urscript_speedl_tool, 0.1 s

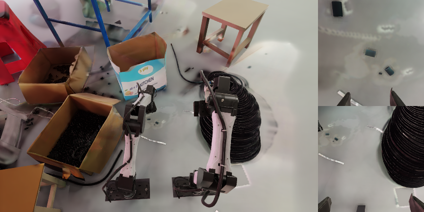R 200 671 432, -1 88 47, 100 0 2, 92. L -99 1033 649, -5 99 16, 95 0 31, 45. Camera 1165, -2 83 56, 100 2 0

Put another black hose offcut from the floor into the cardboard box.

speedl(in_tool([0.000, 0.000, 0.000, 0.00, 0.00, 0.00]), a=5) # right
rq_move(0) # right
speedl(in_tool([0.000, 0.067, 0.028, -0.10, -0.19, 1.19]), a=5) # left
rq_move(127) # left
